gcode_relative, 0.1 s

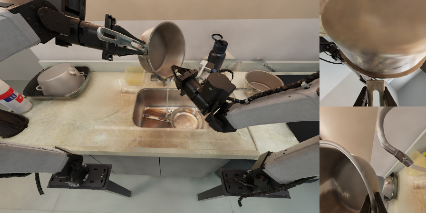R 324 -31 417, 82 55 14, 24 -11 -97, 8. L 258 71 533, 8 -95 -29, 60 -19 78, 23. Camera -83 1 712, 61 4 -79, 4 -100 -2

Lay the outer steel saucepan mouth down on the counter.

T1 G91 G1 X0.1 Y0.1 Z-0.7 A-0.2 B0.2 C-0.1 S0.0
T2 G91 G1 X-0.8 Y-0.6 Z2.0 A-0.2 B-0.6 C-0.4 S0.0
